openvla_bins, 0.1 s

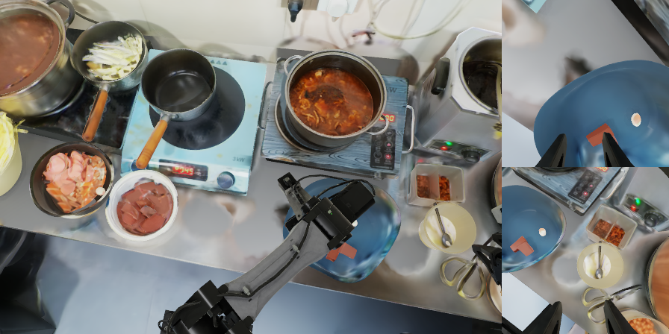R 449 146 758, -23 -22 95, 91 -38 13, 44. L 124 120 891, -4 7 100, 84 -54 7, 37. Camera 1018, 0 -32 -95

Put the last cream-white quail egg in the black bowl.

128 128 128 128 128 128 122 135 128 129 127 128 130 103
